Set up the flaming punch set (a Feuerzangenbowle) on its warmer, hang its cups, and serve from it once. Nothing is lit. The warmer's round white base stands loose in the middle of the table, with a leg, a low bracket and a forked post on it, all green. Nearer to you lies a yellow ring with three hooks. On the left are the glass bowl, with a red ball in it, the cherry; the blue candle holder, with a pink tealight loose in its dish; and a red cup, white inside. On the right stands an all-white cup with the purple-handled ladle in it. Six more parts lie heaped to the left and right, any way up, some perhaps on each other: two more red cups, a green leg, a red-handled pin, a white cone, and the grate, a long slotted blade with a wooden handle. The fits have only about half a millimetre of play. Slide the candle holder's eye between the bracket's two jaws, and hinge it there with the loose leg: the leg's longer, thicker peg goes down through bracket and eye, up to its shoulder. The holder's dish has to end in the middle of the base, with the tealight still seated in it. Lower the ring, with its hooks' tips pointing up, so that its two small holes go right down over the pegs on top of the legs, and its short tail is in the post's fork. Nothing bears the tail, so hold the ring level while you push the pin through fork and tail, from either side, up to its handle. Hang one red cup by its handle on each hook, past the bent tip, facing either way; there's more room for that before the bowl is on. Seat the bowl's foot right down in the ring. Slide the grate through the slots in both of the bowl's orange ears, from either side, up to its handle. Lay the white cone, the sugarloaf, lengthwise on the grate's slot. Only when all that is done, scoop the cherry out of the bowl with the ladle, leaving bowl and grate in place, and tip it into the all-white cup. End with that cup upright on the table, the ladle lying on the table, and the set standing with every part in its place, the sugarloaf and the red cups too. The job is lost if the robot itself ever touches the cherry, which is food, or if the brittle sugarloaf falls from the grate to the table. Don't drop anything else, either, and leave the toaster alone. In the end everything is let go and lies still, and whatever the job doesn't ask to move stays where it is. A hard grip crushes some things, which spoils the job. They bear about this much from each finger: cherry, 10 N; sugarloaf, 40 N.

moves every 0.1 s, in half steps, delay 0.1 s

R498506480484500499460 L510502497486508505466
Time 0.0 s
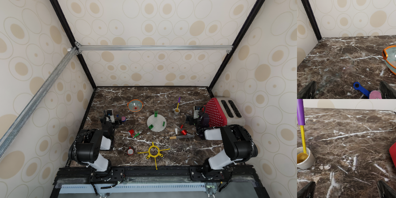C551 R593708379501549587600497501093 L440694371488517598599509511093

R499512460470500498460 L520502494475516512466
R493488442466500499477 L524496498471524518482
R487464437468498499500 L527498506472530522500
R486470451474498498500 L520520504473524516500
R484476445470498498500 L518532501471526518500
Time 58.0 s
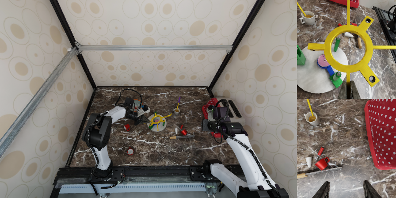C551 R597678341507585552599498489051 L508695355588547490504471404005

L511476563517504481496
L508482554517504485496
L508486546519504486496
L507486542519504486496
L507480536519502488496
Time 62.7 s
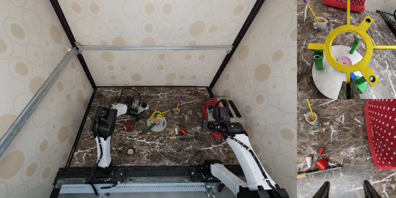C551 R597678341507585552599498489051 L509702367591541491501478403005

L495514484500496530496
L493510487501494534496
L491508489501492540496
L489504491501492540496
L489504491501492540496
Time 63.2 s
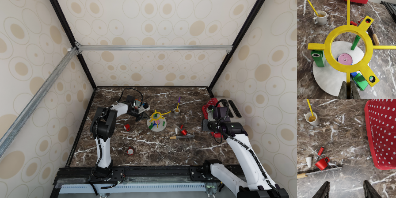C551 R597678341507585552599498489051 L509702367586550493503481402005

L489504491501492540496
L491506493503492540496
L492506495505492540496
L494508494507492540496
L494508494507492540496
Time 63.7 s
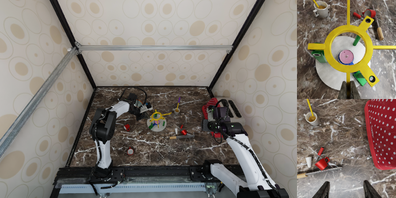C551 R597678341507585552599498489051 L509701367578563496507485401005

L498506494509492535496
L503502492509494531496
L501502492506496524496
L497500492503496518496
L496496494503496512496
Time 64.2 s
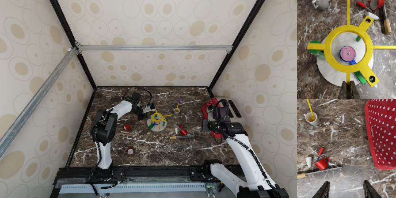C551 R597678341507585552599498489051 L510702366568573499509490401005

L496492498505496508496
L496490498505496508496
L496490500505496508496
L496490500504496506496
L496488500504496504496
